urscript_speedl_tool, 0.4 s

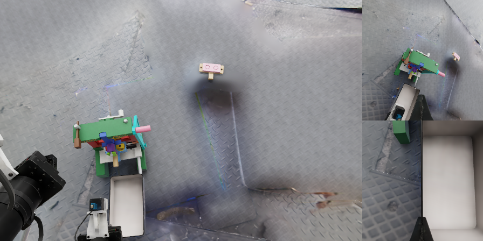R -197 738 -34, -6 91 40, 100 2 9, 2. L -238 448 94, -4 73 68, 79 -39 47, 0. Camera 875, 0 93 36, 100 0 0

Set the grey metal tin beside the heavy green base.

speedl(in_tool([-0.007, -0.024, 0.046, 0.03, -0.02, -0.06]), a=5) # right
rq_move(255) # right
speedl(in_tool([0.000, 0.000, 0.000, 0.00, 0.00, 0.00]), a=5) # left
rq_move(255) # left
